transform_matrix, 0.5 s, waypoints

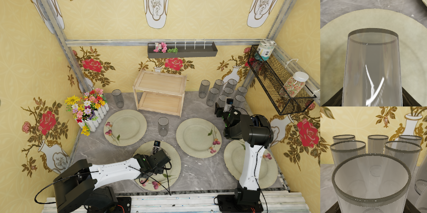R 557 -347 78, 100 2 -7, 2 -100 0, 65. L 190 91 46, 48 -13 -87, -26 -97 0, 65. Camera -125 61 887, 64 0 -77, -2 -100 -1
right matrix: 0.073 0.024 0.997 0.557 0.002 -1.000 0.024 -0.347 0.997 0.001 -0.073 0.078; gripper: 0.065
left matrix: 0.838 -0.255 0.482 0.190 -0.219 -0.967 -0.131 0.091 0.500 0.004 -0.866 0.046; gripper: 0.065

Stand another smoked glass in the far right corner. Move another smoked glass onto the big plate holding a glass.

right matrix: 0.022 0.015 1.000 0.555 -0.001 -1.000 0.015 -0.350 1.000 -0.002 -0.022 0.079; gripper: 0.024
left matrix: 0.844 -0.246 0.477 0.189 -0.224 -0.969 -0.103 0.096 0.487 -0.020 -0.873 0.038; gripper: 0.024
